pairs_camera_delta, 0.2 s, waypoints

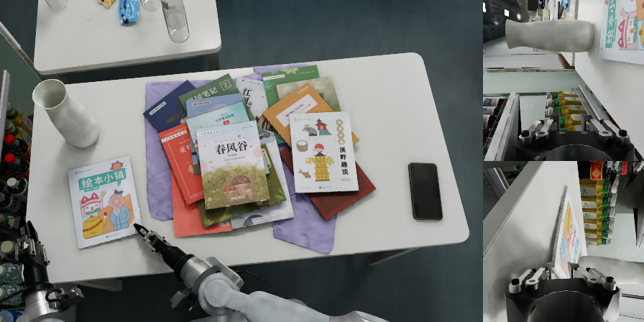R -268 176 1121, -74 -44 51, -27 -50 -82, 25. L -522 149 1036, -39 -79 47, 8 49 87, 30. Camera 1133, 0 -34 -94

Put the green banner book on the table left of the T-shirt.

R: position x=+4 y=+8 z=-8 rotation rx=-3.0 ry=+2.2 rz=-1.4 grip=+1 | L: position x=+0 y=+0 z=+0 rotation rx=+0.1 ry=+0.0 rz=+0.0 grip=-1
